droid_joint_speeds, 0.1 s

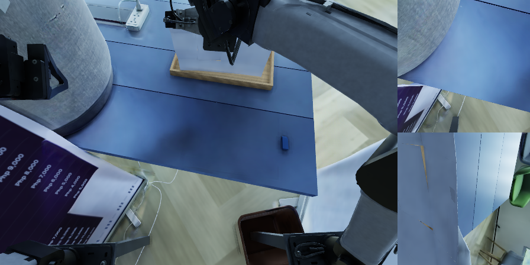R joints 37 119 116 -44 40 -59, 491 -71 243, 79 -20 -58, 57 -7 82, 9. L joints -16 77 99 -84 -7 -15, 277 255 304, 47 0 -89, 1 -100 0, 92. Camera 71 5 542, 43 -2 -90, -4 -100 0

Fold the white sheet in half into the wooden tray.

[0.00, 0.00, -0.01, 0.03, -0.01, -0.02, 1.00, 0.00, 0.00, 0.00, 0.00, 0.00, 0.00, 0.00]
